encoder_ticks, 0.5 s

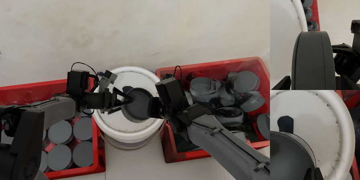R joints 25 83 44 -18 -1 32, 315 -80 70, 48 25 -84, -4 -95 -31, 8. L joints -9 106 48 3 70 -29, 320 22 86, 5 -96 -29, -10 -29 95, 71. Camera 60 -4 718, 44 0 -90, -1 -100 0
2331,2995,2552,1842,2034,2414,8,1948,3257,2593,2078,2840,1714,71

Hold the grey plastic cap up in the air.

2331,2992,2551,1842,2036,2412,2,1938,3265,2594,2074,2825,1703,10
